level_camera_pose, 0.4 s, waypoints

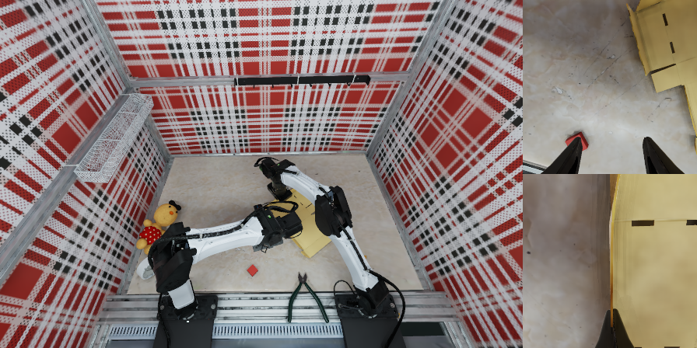R 70 833 551, 8 98 17, 58 10 -81, 1. L -6 760 322, -10 93 35, 96 0 27, 57. Camera 884, -2 77 64, 100 2 0
R518708388508598517558510419001 L499690330490593535596500527057

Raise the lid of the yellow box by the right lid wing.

R512712382515598510536504407000 L498690330490593535596500527056
